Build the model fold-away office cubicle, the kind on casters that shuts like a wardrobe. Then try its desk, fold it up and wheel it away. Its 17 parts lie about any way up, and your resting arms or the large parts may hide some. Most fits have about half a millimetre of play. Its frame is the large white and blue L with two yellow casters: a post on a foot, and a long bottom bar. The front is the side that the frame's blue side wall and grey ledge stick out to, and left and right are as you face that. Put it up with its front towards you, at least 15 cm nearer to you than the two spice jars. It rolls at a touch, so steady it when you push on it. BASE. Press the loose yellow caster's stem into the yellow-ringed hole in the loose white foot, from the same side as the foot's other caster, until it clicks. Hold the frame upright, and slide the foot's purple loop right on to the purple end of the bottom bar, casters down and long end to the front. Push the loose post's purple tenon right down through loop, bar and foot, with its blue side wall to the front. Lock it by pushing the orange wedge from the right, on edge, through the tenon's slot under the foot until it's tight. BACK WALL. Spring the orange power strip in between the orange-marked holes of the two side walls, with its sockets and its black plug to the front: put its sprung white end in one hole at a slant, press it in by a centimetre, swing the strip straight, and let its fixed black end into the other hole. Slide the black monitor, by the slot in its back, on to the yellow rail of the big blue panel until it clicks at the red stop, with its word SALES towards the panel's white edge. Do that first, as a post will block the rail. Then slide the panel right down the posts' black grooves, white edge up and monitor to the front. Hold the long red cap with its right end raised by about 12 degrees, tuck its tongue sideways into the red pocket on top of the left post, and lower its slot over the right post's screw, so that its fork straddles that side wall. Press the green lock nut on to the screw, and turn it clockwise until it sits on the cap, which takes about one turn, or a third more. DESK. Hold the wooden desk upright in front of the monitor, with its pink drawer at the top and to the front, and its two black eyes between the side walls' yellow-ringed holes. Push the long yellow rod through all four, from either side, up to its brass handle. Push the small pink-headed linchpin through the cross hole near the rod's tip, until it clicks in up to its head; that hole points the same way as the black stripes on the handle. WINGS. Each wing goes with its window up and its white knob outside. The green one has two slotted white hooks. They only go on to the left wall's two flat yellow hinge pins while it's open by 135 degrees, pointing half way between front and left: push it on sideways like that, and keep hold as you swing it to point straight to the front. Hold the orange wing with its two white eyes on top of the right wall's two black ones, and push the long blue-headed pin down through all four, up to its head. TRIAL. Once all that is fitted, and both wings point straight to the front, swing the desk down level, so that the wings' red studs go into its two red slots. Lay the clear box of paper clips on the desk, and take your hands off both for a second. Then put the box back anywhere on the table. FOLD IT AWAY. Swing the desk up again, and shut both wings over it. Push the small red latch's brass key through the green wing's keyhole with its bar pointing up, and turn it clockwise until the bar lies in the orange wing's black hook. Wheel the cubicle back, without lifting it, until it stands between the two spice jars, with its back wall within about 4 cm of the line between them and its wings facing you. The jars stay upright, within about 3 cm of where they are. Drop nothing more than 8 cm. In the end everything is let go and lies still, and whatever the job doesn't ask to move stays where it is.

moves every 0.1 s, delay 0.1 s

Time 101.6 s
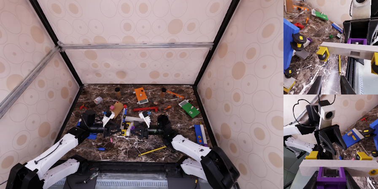C551 R482669322401513508515568572038 L463677325590539521537458417032

R520522521476521491490 L497507525512469511500
R520522521476521491490 L495504526513468510500
R520521522476521491490 L493503526514467509500
R519518522477521492490 L491502527514466509500
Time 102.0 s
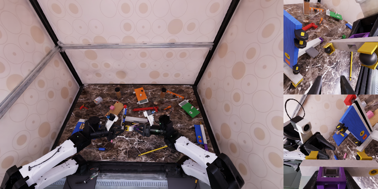C551 R487675327406525523533580550038 L466681326578546542558472423032

R519513522479521493490 L490501527515465508500
R519508523480521494490 L489498527515465508500
R519506524481521494490 L487499526515464508500
R519506523480521494490 L486497525515464508500
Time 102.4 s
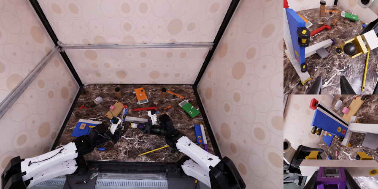C551 R492680332414538534547585524038 L467685328561549562575488435032

R519507522480521493490 L486494524516465507500
R520509522480520493490 L486489523517465506500
R520511521479521493490 L488483522519466504500
R521513521478521492490 L490480519520466503500
